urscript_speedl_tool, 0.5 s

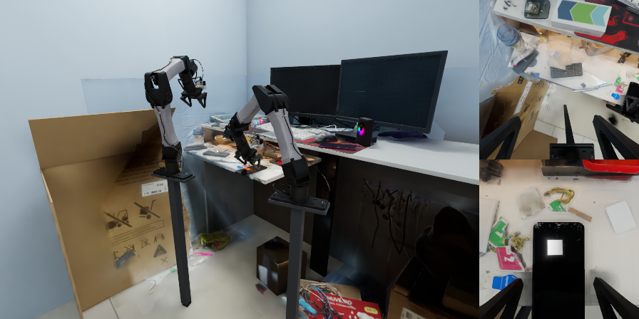R 52 415 1196, 35 89 31, 65 1 -76, 92. L -235 133 1397, 22 88 43, 87 3 -50, 92. Camera 450, -1 31 95, 100 2 0

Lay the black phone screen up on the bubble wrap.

speedl(in_tool([-0.001, 0.000, 0.000, 0.00, 0.00, 0.00]), a=5) # right
rq_move(0) # right
speedl(in_tool([0.000, 0.000, 0.000, 0.00, 0.00, 0.00]), a=5) # left
rq_move(0) # left
